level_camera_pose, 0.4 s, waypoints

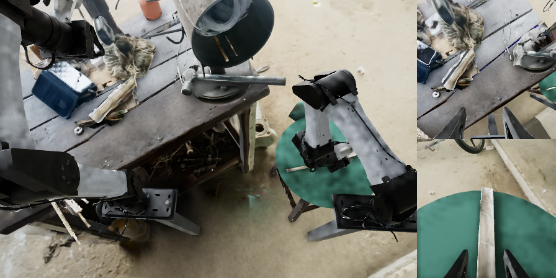R 362 951 347, 79 55 27, 28 6 -96, 42. L -329 402 423, 4 89 46, 100 -1 -7, 44. Camera 708, -14 90 42, 99 15 0
R591738337579555527528506404042 L418600356504589546600499493044

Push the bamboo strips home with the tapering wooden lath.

R590742336580555524525506403038 L418600356504589546600499493045
